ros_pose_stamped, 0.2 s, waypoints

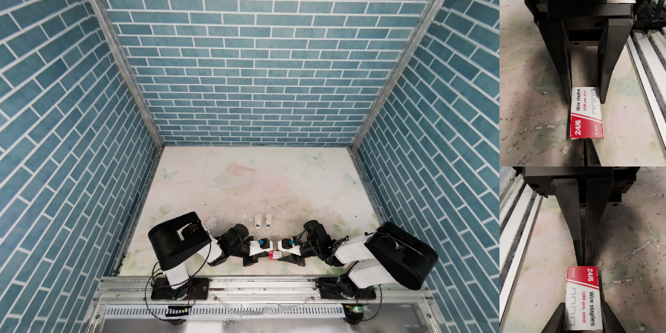R 118 -71 14, -1 84 -54, 100 0 -2, 31. L 120 -13 14, -1 -85 -53, -100 0 1, 3. Camera -133 65 884, 63 -1 -77, -1 -100 1
right_pose: {position: {x: 0.1181, y: -0.0714, z: 0.0141}, orientation: {x: -0.623, y: -0.619, z: -0.331, w: 0.345}}
right_gripper: {position: 0.0313}
left_pose: {position: {x: 0.1197, y: -0.0125, z: 0.0141}, orientation: {x: 0.621, y: -0.616, z: 0.338, w: 0.347}}
left_gripper: {position: 0.0030}

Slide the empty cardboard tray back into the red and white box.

right_pose: {position: {x: 0.1181, y: -0.0724, z: 0.0131}, orientation: {x: -0.624, y: -0.619, z: -0.328, w: 0.345}}
right_gripper: {position: 0.0296}
left_pose: {position: {x: 0.1218, y: -0.0141, z: 0.0169}, orientation: {x: 0.618, y: -0.615, z: 0.344, w: 0.349}}
